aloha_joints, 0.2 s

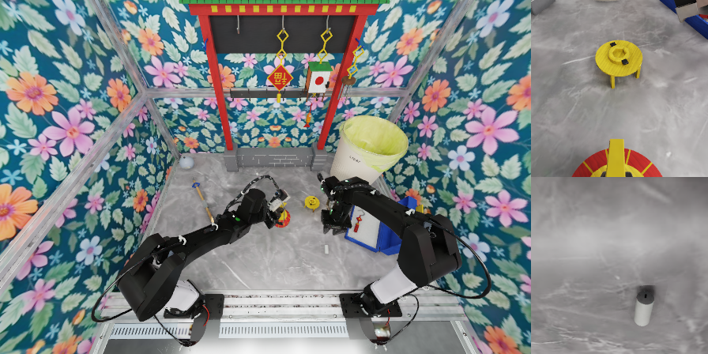R joints 19 96 71 -74 -9 27, 235 -197 89, -22 8 -97, -14 -99 -5, 33. L joints -39 87 48 9 18 11, 307 -7 144, 44 -74 -50, -86 -51 0, 5. Camera -46 62 799, 62 0 -78, 0 -100 0
[-0.677, 1.516, 0.831, 0.148, 0.313, 0.185, 0.05, 0.336, 1.676, 1.240, -1.289, -0.151, 0.463, 0.36]

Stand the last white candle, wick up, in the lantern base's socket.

[-0.677, 1.516, 0.831, 0.148, 0.313, 0.185, 0.00, 0.348, 1.713, 1.235, -1.341, -0.146, 0.458, 0.36]
